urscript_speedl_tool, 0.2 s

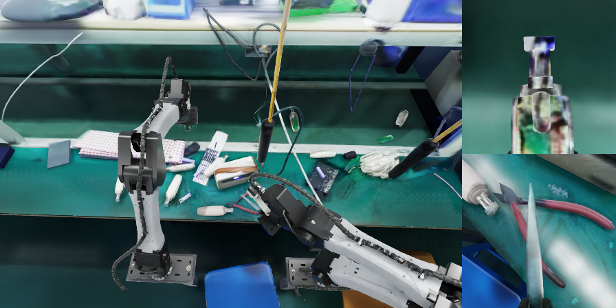R 86 740 239, -37 83 41, 71 -3 70, 9. L -189 760 631, 0 86 51, 100 -1 2, 34. Camera 836, -2 85 52, 100 2 0

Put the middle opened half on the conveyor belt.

speedl(in_tool([0.046, -0.045, 0.047, 0.12, 0.01, -0.15]), a=5) # right
rq_move(255) # right
speedl(in_tool([0.044, -0.026, 0.091, -0.04, -0.05, 0.15]), a=5) # left
rq_move(191) # left
